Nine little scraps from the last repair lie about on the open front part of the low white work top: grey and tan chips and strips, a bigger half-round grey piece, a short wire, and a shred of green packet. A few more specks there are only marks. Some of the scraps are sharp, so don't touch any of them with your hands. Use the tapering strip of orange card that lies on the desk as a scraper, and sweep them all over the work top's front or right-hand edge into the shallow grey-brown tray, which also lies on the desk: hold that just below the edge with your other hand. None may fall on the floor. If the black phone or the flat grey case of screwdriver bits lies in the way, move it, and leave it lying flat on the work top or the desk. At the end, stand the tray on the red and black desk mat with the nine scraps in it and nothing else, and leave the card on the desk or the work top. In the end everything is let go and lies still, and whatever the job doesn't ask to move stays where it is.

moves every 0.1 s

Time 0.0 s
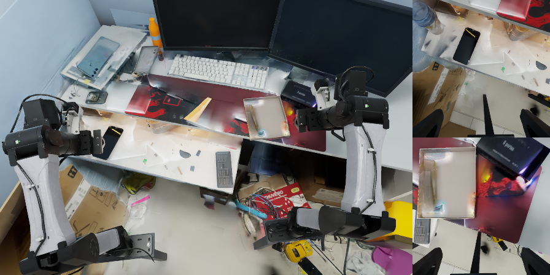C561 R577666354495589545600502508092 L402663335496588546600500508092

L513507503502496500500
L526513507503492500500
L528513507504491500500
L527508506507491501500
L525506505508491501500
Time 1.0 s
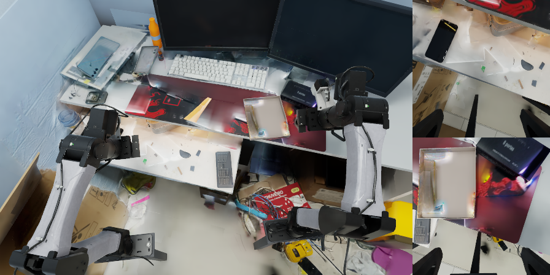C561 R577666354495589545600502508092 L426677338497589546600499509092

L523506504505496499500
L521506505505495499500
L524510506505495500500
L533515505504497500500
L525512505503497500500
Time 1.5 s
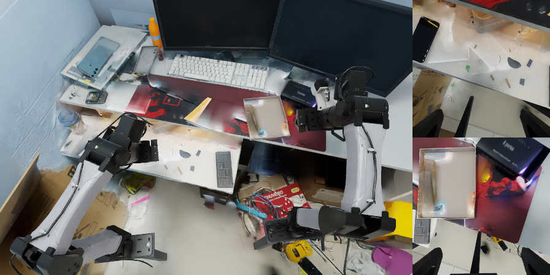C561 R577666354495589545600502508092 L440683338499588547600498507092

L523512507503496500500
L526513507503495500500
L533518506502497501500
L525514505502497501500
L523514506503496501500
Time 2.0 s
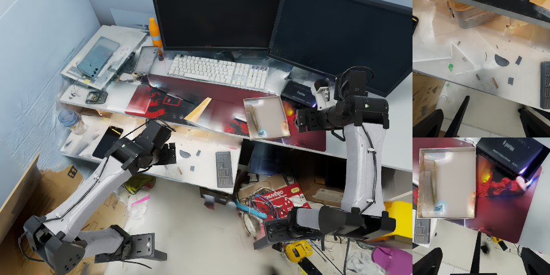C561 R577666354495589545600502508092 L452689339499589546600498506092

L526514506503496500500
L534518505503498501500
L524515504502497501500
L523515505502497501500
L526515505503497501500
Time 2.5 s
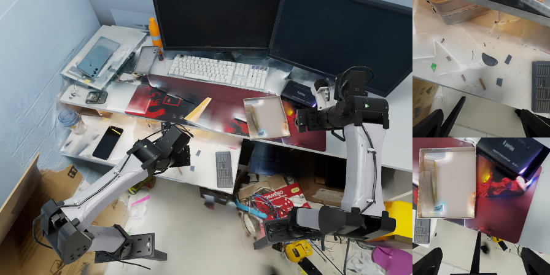C561 R577666354495589545600502508092 L463695339500589546600497505092

L534519504502498501500
L538520504502498501500
L538517506503498500500
L539512508504497500500
L542509509505498499500
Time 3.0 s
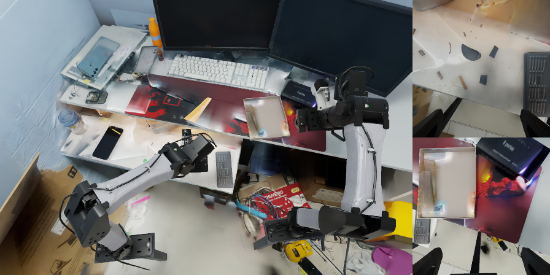C561 R577666354495589545600502508092 L478707338498590543600500503092

L542510509505498499500
L540512508505498499500
L539513507504498500500
L540513507504498500500
L538512507504498500500
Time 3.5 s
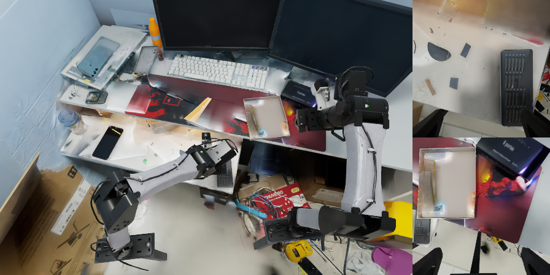C561 R577666354495589545600502508092 L494715339499590543600500501092

L526507506504497501500
L521505506504498501500
L518503506504498501500
L519503506504499501500
L517504505503499501500
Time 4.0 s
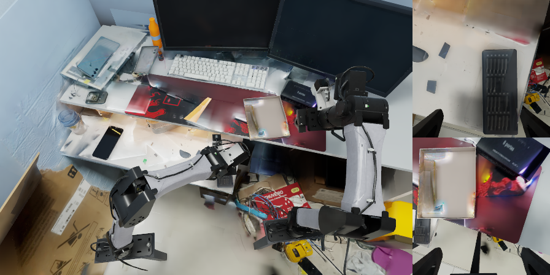C561 R577666354495589545600502508092 L503719340500590543600500501092

L514504505503499502500
L512502505503499502500
L510502504503499502500
L509502503503499502500
L508502503503499502500
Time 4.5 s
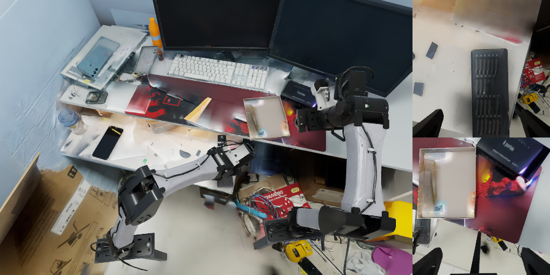C561 R577666354495589545600502508092 L507721341500590543600499500092

L509502504503499502500
L506501504503499502500
L504500503503499502500
L501499503503499502500
L501498503503499502500
L501498503503499502500
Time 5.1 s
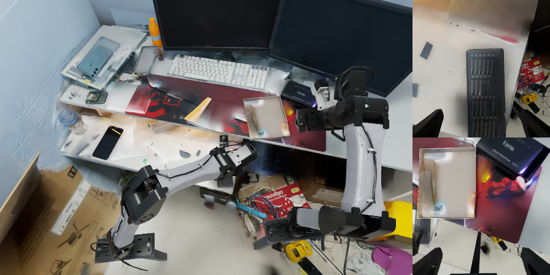C561 R577666354495589545600502508092 L509722341500590544600499500092

L501498503503499502500
L501499503503499502500
hold
L498501501
L497500500
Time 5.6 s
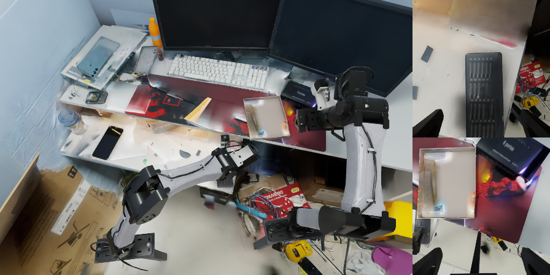C561 R577666354495589545600502508092 L510722342499589547600501501092

hold
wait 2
L504514500500499499500
L508529500
L508530500500499498500
L505532499
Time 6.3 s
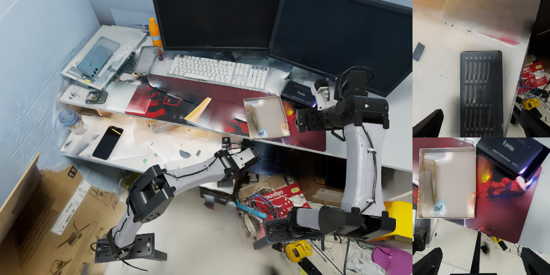C561 R577666354495589545600502508092 L511727342498589546600501502092

L502529498500499499500
L500527498
L498528497499500501500
L496522496
L497515498
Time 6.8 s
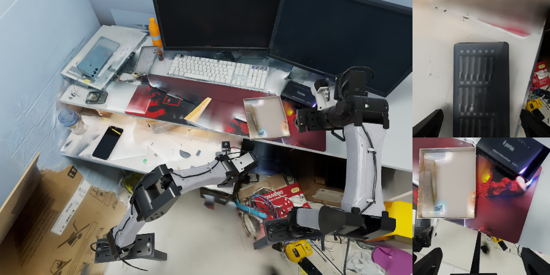C561 R577666354495589545600502508092 L511734342497589546600502503092

L498510498500500500460
L498509498500500500460
L497509498500500500477
L497509497499500500492
L497509497499500500492
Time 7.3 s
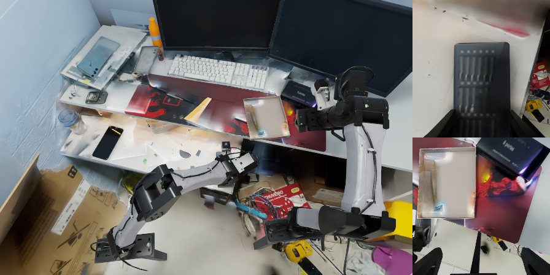C561 R577666354495589545600502508092 L511734342498588547600501503058

L497509497499500500492
L496488498500504499490
L495467499501508498490
L481467502500509498490
L468468507500509498490
L460471510500509496490
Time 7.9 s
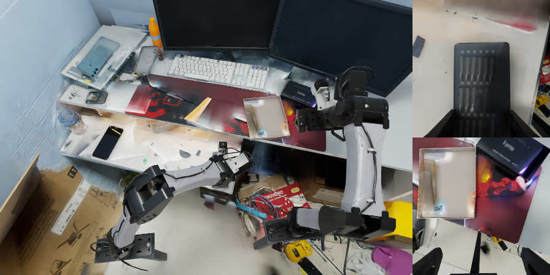C561 R577666354495589545600502508092 L504731341497589545600505496058

L473476513501506495490
L476479514502507494490
L478481513502508493490
L470482512501509493490
L479480513502507492490
